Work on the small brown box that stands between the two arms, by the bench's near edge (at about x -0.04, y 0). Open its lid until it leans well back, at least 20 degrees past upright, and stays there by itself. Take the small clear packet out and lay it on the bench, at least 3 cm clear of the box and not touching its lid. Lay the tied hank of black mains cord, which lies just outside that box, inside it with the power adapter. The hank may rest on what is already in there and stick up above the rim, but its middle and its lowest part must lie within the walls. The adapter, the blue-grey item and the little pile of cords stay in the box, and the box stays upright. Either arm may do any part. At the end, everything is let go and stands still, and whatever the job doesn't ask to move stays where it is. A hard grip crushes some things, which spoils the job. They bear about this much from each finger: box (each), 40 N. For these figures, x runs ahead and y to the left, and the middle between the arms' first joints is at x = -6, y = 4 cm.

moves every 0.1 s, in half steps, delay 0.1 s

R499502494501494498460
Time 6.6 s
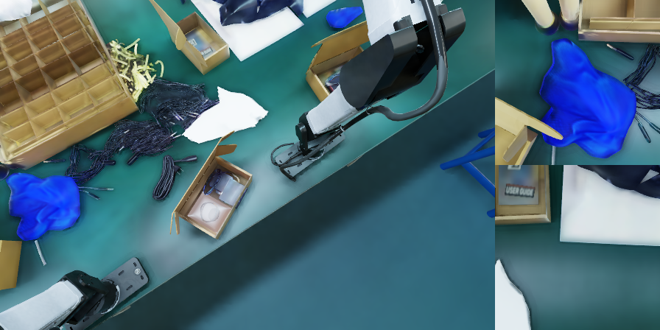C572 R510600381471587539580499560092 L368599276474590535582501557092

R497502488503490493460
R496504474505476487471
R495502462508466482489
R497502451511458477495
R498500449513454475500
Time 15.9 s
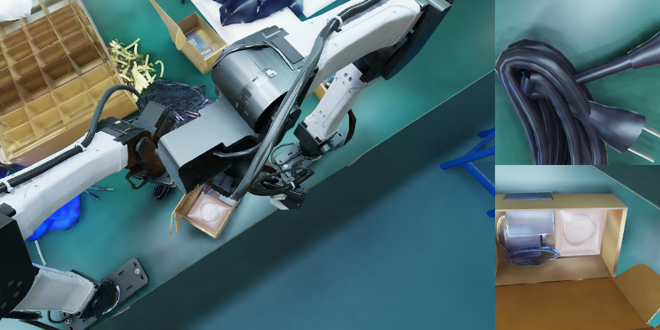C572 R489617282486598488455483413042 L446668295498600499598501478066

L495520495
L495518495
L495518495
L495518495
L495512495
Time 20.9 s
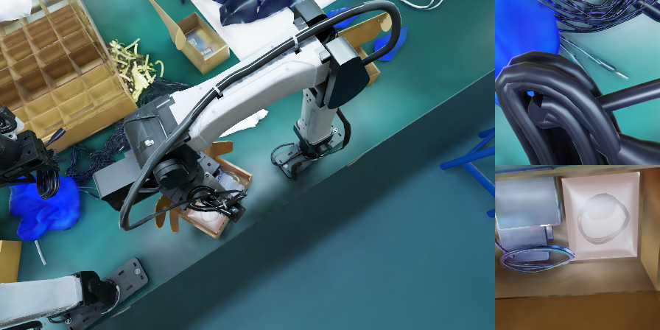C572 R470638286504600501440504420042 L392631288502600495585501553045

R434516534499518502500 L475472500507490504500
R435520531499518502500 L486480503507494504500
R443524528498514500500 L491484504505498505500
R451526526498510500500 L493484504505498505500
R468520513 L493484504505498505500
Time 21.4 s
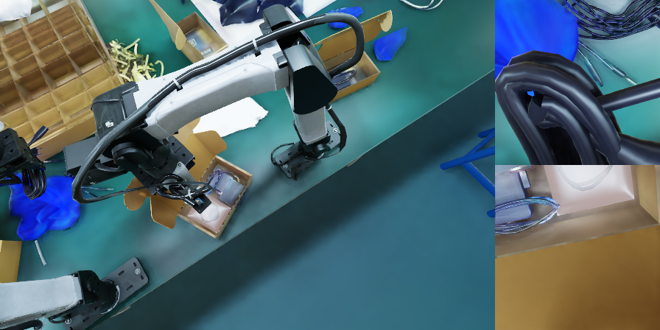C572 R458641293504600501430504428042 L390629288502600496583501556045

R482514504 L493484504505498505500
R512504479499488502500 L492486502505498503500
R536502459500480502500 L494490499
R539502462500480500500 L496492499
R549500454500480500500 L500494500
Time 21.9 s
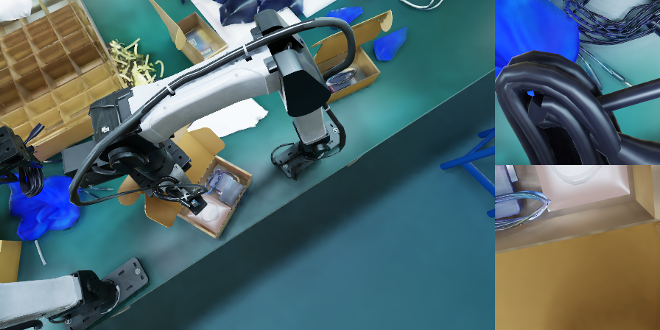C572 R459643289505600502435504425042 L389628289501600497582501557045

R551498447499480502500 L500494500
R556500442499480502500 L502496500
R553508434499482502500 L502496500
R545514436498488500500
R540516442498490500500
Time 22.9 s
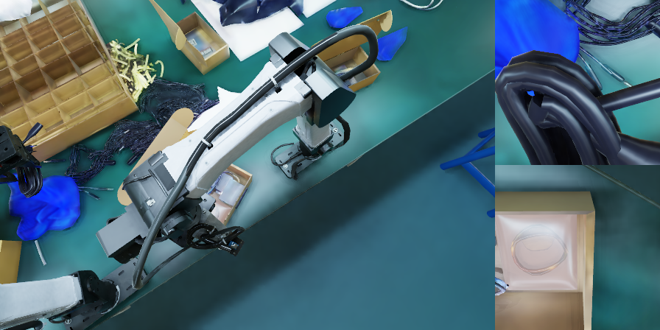C572 R470645268500600500450500414042 L389627289501600498582500557045

R517540492503500495500
R516536496504500493500
R514536499504500493500
R512538499503502495500
R515538501503502495500
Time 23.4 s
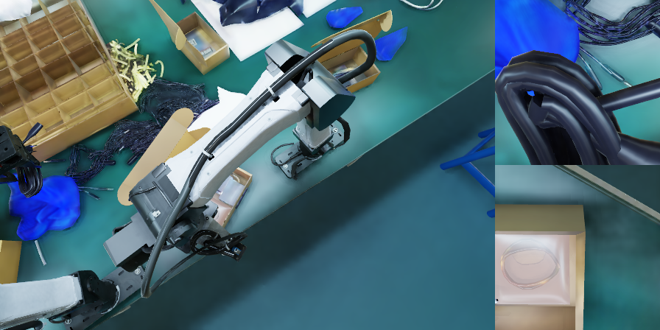C572 R470648266500600500450500413042 L389627289501600498582500557045

R515538503504502493500
R515532503504500493500
R513530503503500495500
R513526503
R515522505503500495500
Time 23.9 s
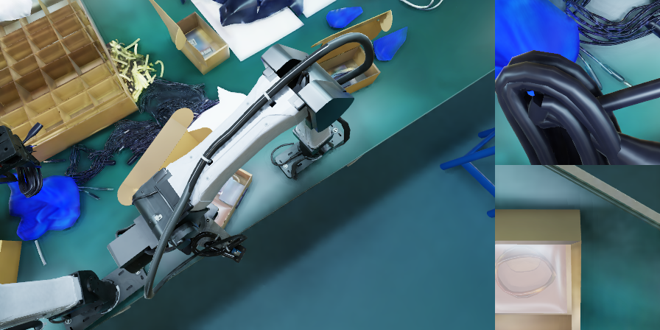C572 R471651266501600500450501413042 L389627289501600498582500557045

R513520505503500495500
R513520505503500495500
R511514504
R506508501
R504504499
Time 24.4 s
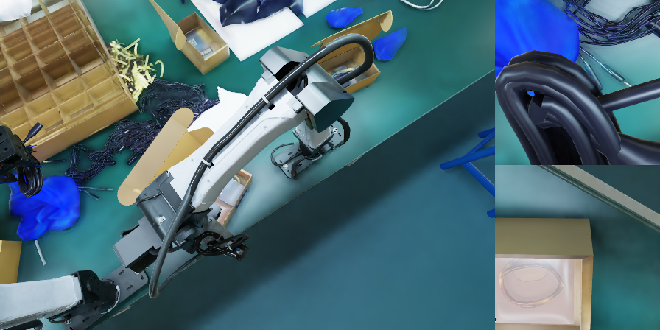C572 R472653267502600502450503413042 L389627289501600498582500557045

hold
hold
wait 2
R498518492
R494536485
R498550490
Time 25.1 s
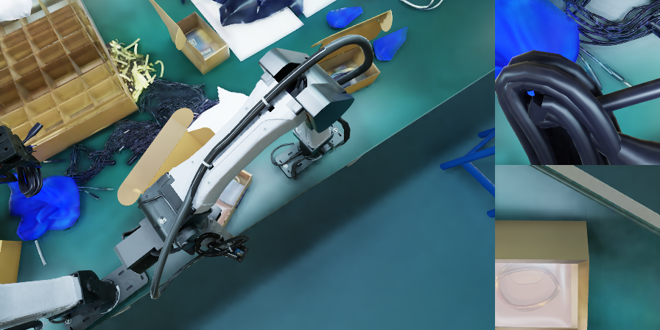C572 R471656265501600501450501413042 L389627289501600498582500557045

R503554497
R504548501501502498466
R504544501501502498466
R502540501501502498485
R502536501
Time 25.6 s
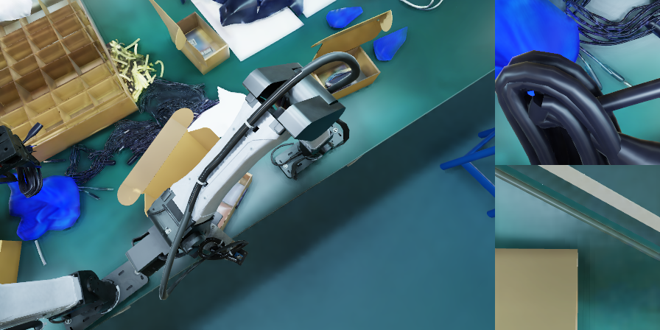C572 R471665265502600502450502414008 L389627289501600498582500557045

R502524501
R503520503
R502518501
R502520501
R502516501
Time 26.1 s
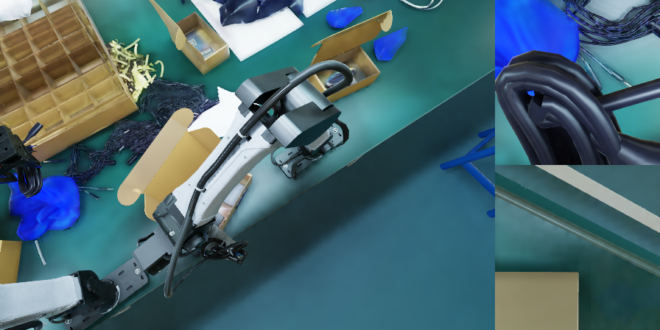C572 R472671265502600502449503414007 L389627289501600498582500557045

R502514501
R502516501
R502518501
R502514501
R500508502
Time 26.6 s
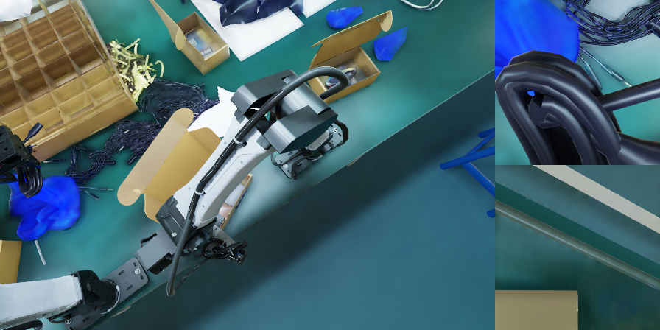C572 R472674265502600502449503414007 L389627289501600498582500557045

R500504502
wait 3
R500504502
R500506502
R500506502
R500504502
R502504501
R502504501
R500504502
R500504502
R502504501
R502504501
R502500501
R502494501
R502494501500500500524
R500494502500500500524
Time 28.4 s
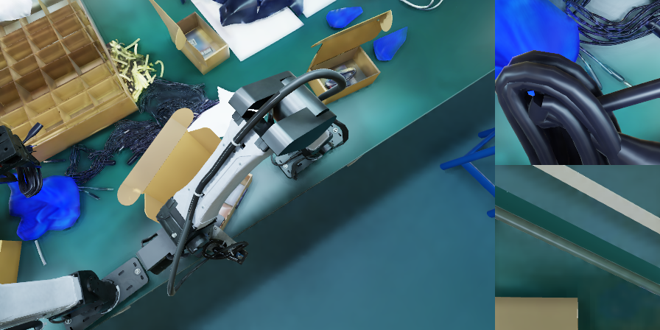C572 R471675264502600501449502414019 L389627289501600498582500557045

R503496505501500498512
R503496505
R503496503
R503496503
R503496503
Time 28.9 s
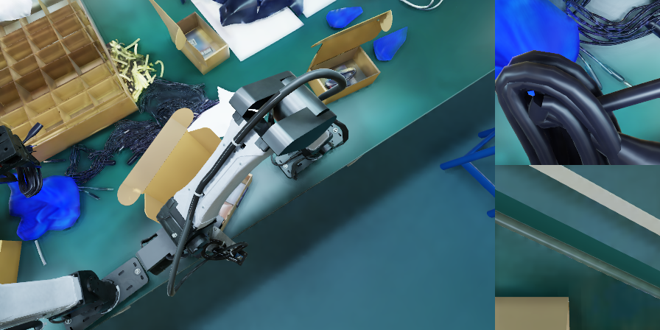C572 R471675264502600501449502414031 L389627289501600498582500557045

R502496501
R497496497
R497496497
R497496497
R497496497
R497496497
R497496497
R495496497
R495496497
R495496497
R495496497
R497496497
R497496497
R497496497
R497496497
R497496497
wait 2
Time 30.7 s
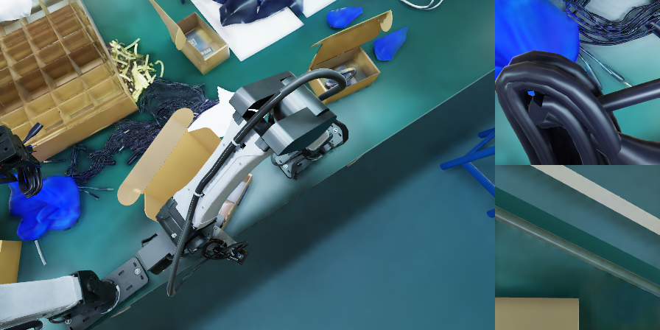C572 R472674265503600502449503414031 L389627289501600498582500557045

R492492494
R487484487
R484468483
R487458489
R492440494
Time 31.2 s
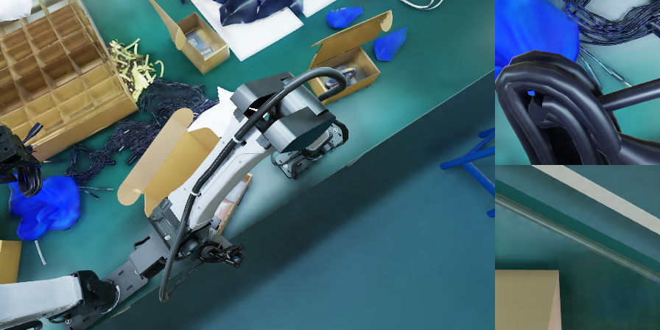C572 R470670263503600502449503414031 L389627289501600498582500557045

R495424495
R501412504
R505404513496500507500
R519414530494500508515
R529428545492500510515
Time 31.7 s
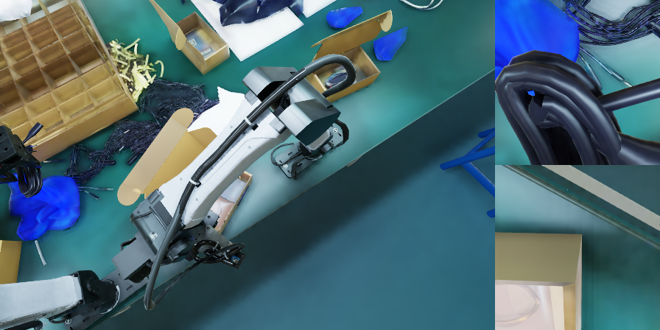C572 R472656265506600504450507414035 L389627289501600498582500557045

R524458542496500507507
R537488553
R541508554
R543510554
R535504545
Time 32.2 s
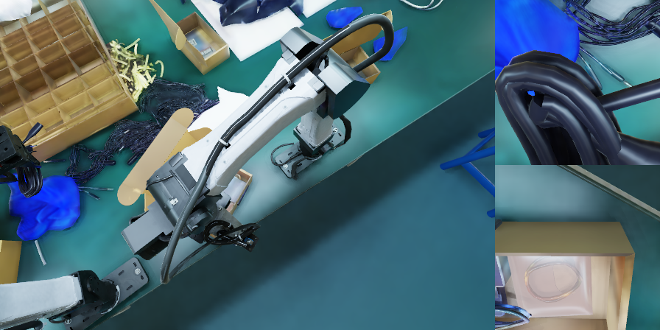C572 R478649272503600502449503414045 L389627289501600498582500557045

R522502532
R508514519
R498522511
R498526509
R500528510
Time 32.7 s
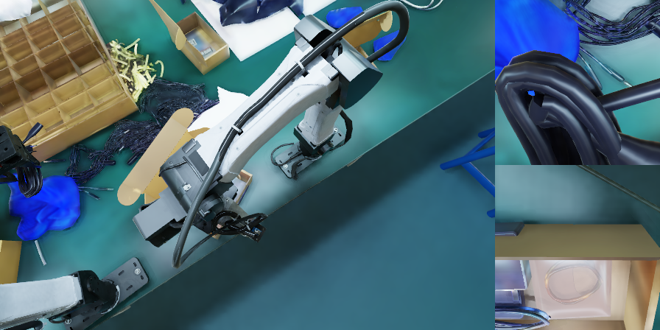C572 R479649275501600501449501414045 L389627289501600498582500557045

R502532510
R502536510
R500538510505500495500
R503534512505500495500
R505528513505500495500
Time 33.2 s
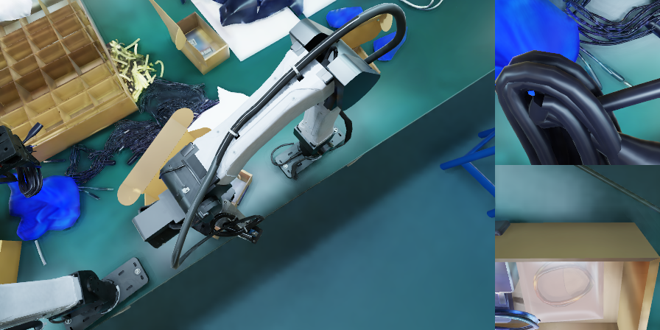C572 R478651274501600500449500414045 L389627289501600498582500557045

R507524513503500495500
R507522513
R509522514503500495500
R509522512503500495500
R506516509
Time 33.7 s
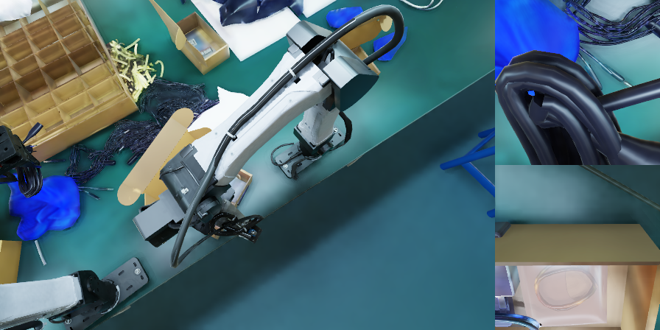C572 R479653275502600501449502414045 L389627289501600498582500557045

R503508505
R503504503
hold
hold
hold
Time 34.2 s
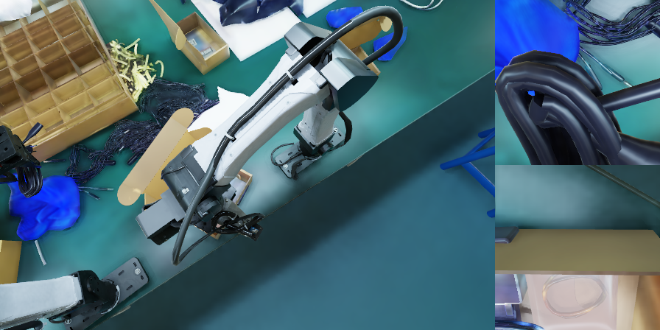C572 R479654276503600501450503414045 L389627289501600498582500557045

R493518497
R488536494
R493550496
R500554498
R502550500
R504546501
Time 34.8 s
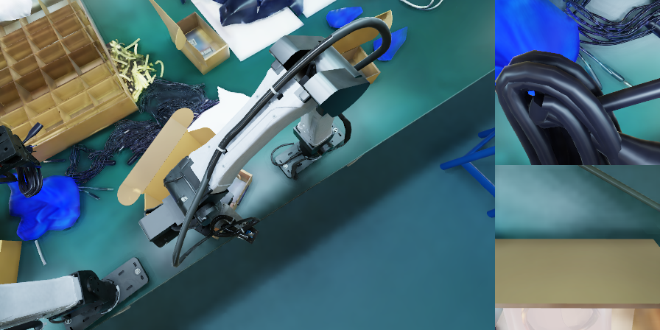C572 R477664275502600501449501414045 L389627289501600498582500557045

R504530501
R504522501
R502520500
R502516500502500500536
R504512501501500498536
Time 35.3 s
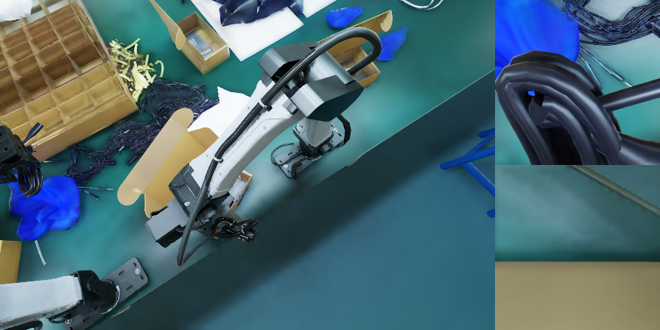C572 R477669275503600501449502414064 L389627289501600498582500557045

R502506500502500500517
R500506498
R502510501
R505514505
R505516505
